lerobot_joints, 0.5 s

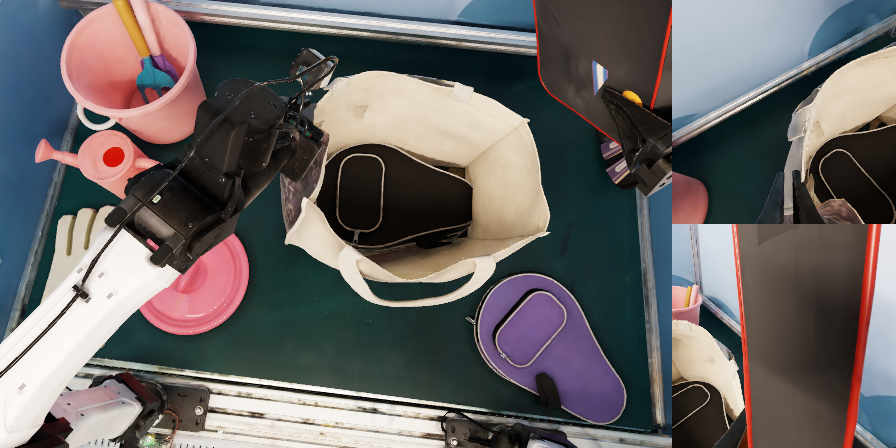R joints -10 82 95 -30 -43 -28, 411 -257 437, 81 55 -21, 59 -75 28, 41. L joints -31 92 88 -27 -8 8, 427 73 300, 80 -32 -51, -47 -86 -19, 8. Camera 150 7 803, 25 2 -97, 11 -99 1
{"right_j1.pos": -10.2, "right_j2.pos": 81.9, "right_j3.pos": 95.0, "right_j4.pos": -29.7, "right_j5.pos": -43.5, "right_j6.pos": -27.8, "right_grip.pos": 42, "left_j1.pos": -31.2, "left_j2.pos": 92.2, "left_j3.pos": 88.5, "left_j4.pos": -27.2, "left_j5.pos": -8.1, "left_j6.pos": 7.7, "left_grip.pos": 8}

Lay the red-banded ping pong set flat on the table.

{"right_j1.pos": -8.6, "right_j2.pos": 83.4, "right_j3.pos": 86.0, "right_j4.pos": -12.0, "right_j5.pos": -27.8, "right_j6.pos": -40.6, "right_grip.pos": 0, "left_j1.pos": -31.2, "left_j2.pos": 92.0, "left_j3.pos": 88.3, "left_j4.pos": -28.9, "left_j5.pos": -8.8, "left_j6.pos": 6.9, "left_grip.pos": 0}
